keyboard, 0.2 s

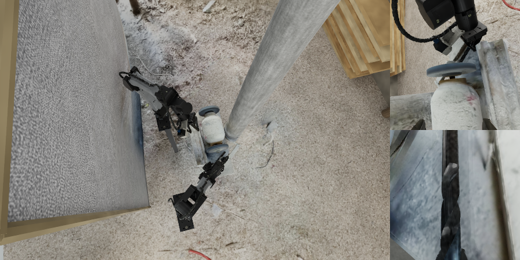R 116 1481 192, 16 85 50, 69 26 -68, 11. L -4 1201 342, 50 68 -53, -83 55 -7, 46. Camera 2701, 0 96 27, 100 0 0

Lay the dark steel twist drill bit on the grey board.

R> f1 s2 z12 L> r1 w1
